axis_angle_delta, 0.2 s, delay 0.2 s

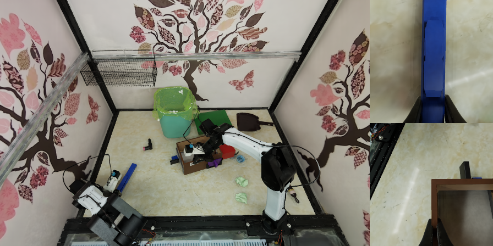R 265 14 126, -25 59 -77, 96 28 -9, 7. L 141 404 39, 38 -14 -92, -32 -95 1, 28. Camera -124 62 889, 64 0 -76, -2 -100 -1

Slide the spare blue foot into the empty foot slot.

right position: -0.1 0.3 0.0; rotation: 0.82 -0.04 0.57 1.8; gripper: 0.0
left position: 2.1 -5.0 0.8; rotation: -0.03 -0.10 -0.99 22.5; gripper: 0.0
